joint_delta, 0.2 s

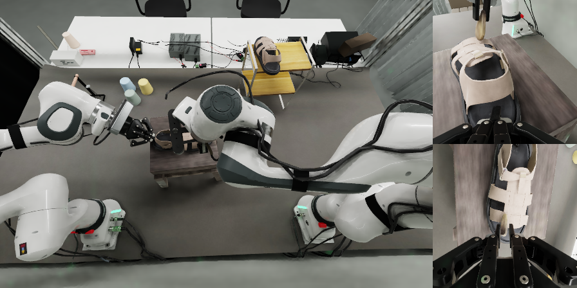R joints 41 -3 28 -112 -12 126 -25, 249 41 369, 27 19 -94, 94 15 30, 17. L joints -76 -52 51 -162 -18 140 87, 270 216 304, -20 -76 -62, -96 28 -2, 1. Camera -22 -8 932, 40 -3 -92, -2 -100 2

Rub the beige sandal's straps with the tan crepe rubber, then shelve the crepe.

R496513497489495533497501 L485534522492500524514499
